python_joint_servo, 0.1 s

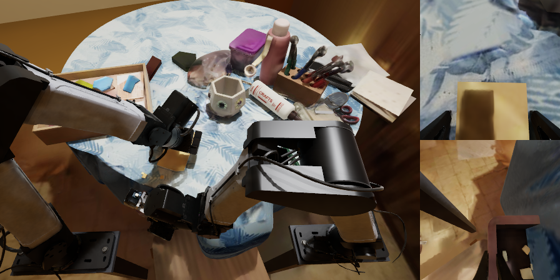R joints 81 125 52 28 8 7, 95 150 -48, 24 67 -70, 94 -34 0, 10. L joints -45 102 48 -7 -15 -25, 304 71 14, 52 -14 -84, -28 -96 -1, 94. Camera -84 8 558, 57 -4 -82, -4 -100 2
right.servo_j([1.413, 2.186, 0.900, 0.497, 0.132, 0.129])
right.gripper.move(0.010)
left.servo_j([-0.778, 1.780, 0.838, -0.119, -0.266, -0.428])
left.gripper.move(0.094)

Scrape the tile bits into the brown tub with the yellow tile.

right.gripper.move(0.000)
left.servo_j([-0.748, 1.813, 0.968, -0.382, -0.177, -0.427])
